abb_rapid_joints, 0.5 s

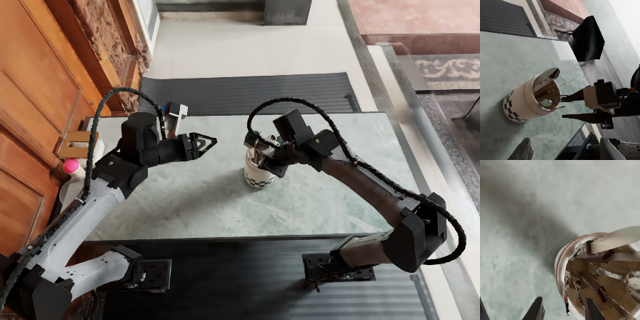R joints 34 81 69 -46 -12 -28, 277 -85 191, 32 46 -83, 89 -45 9, 35. L joints -27 65 57 -18 31 -37, 276 73 300, 45 -81 -36, -41 -55 72, 56. Camera -132 10 892, 51 -3 -86, -4 -100 1
T_ROB_R: MoveAbsJ [33.7,80.6,68.5,-46.1,-11.8,-27.8], vmax, fine, tool0;
T_ROB_R: g_MoveTo 35.2;
T_ROB_L: MoveAbsJ [-26.8,64.5,57.2,-17.9,31.4,-37.0], vmax, fine, tool0;
T_ROB_L: g_MoveTo 56.3;

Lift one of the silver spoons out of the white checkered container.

T_ROB_R: MoveAbsJ [33.7,81.9,64.3,-39.4,-11.4,-27.5], vmax, fine, tool0;
T_ROB_R: g_MoveTo 34.6;
T_ROB_L: MoveAbsJ [-26.8,64.3,57.2,-16.7,31.9,-37.1], vmax, fine, tool0;
T_ROB_L: g_MoveTo 55.6;
